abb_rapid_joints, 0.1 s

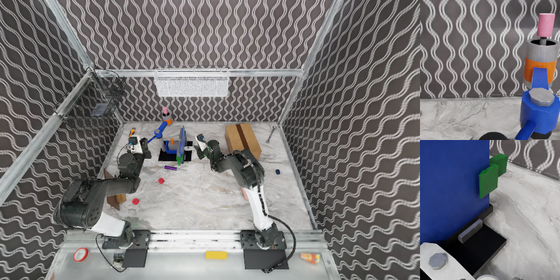R joints 29 130 69 43 -11 -4, 494 13 62, 71 63 -32, 66 -75 0, 31. L joints -5 89 26 64 -4 -1, 420 276 202, 100 -2 0, -2 -100 0, 20. Camera -105 -61 883, 62 0 -79, 0 -100 1
T_ROB_R: MoveAbsJ [29.5,130.5,68.6,43.3,-11.5,-4.1], vmax, fine, tool0;
T_ROB_R: g_MoveTo 30.6;
T_ROB_L: MoveAbsJ [-5.5,88.7,25.6,63.5,-3.7,-0.6], vmax, fine, tool0;
T_ROB_L: g_MoveTo 19.9;

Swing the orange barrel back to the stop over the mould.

T_ROB_R: MoveAbsJ [29.6,130.9,68.6,43.3,-11.4,-3.8], vmax, fine, tool0;
T_ROB_R: g_MoveTo 12.1;
T_ROB_L: g_MoveTo 13.6;
